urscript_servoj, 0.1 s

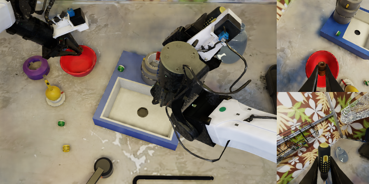R joints 45 93 56 40 76 24, 384 -142 286, 87 -50 1, -44 -78 -45, 27. L joints -4 129 108 -58 39 71, 468 172 90, 10 -64 -76, -98 -18 2, 17. Camera 4 0 696, 48 0 -88, 0 -100 0
servoj([0.7863, 1.6241, 0.9838, 0.7000, 1.3216, 0.4113]) # right
rq_move(181) # right
servoj([-0.0623, 2.2483, 1.8883, -1.0087, 0.6836, 1.2423]) # left
rq_move(209) # left

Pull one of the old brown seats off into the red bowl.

rq_move(255) # right
servoj([-0.0570, 2.2170, 1.8964, -1.0423, 0.6806, 1.2630]) # left
rq_move(255) # left
